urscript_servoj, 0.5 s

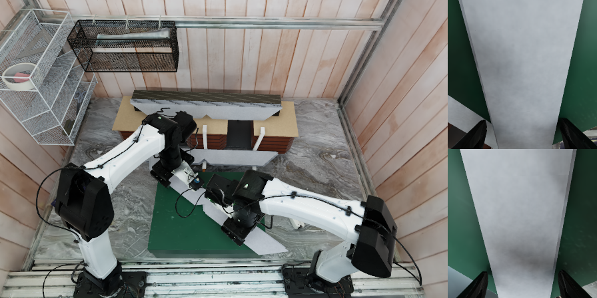R joints 62 87 71 -74 1 12, 123 -80 136, 0 -1 -100, 76 -65 0, 74. L joints -31 107 92 -77 0 99, 293 125 132, -1 1 -100, -76 65 2, 73. Camera -123 -11 898, 56 -2 -83, -2 -100 1
servoj([1.0863, 1.5222, 1.2449, -1.2976, 0.0121, 0.2017]) # right
rq_move(48) # right
servoj([-0.5419, 1.8597, 1.6100, -1.3407, 0.0072, 1.7259]) # left
rq_move(49) # left

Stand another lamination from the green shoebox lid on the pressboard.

servoj([1.0845, 1.5209, 1.2383, -1.2745, 0.0075, 0.1997]) # right
rq_move(49) # right
servoj([-0.5410, 1.8324, 1.5866, -1.3254, 0.0090, 1.7171]) # left
rq_move(50) # left
